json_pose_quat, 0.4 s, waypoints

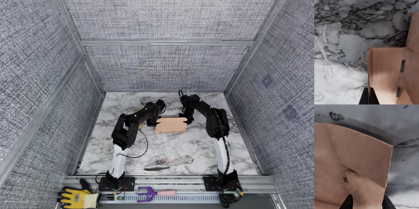R 385 -125 18, -21 17 -96, 3 -98 -18, 36. L 371 93 35, 12 1 -99, 4 -100 -1, 2. Camera -124 72 881, 64 0 -77, 0 -100 0
{"right": {"position": [0.385, -0.125, 0.018], "rotation": [0.088, -0.990, -0.027, 0.103], "gripper": 0.036}, "left": {"position": [0.371, 0.093, 0.035], "rotation": [0.006, -0.998, -0.020, -0.059], "gripper": 0.002}}

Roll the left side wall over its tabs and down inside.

{"right": {"position": [0.385, -0.128, 0.021], "rotation": [0.229, -0.967, -0.043, 0.107], "gripper": 0.035}, "left": {"position": [0.371, 0.093, 0.036], "rotation": [0.005, -0.998, -0.021, -0.058], "gripper": 0.000}}
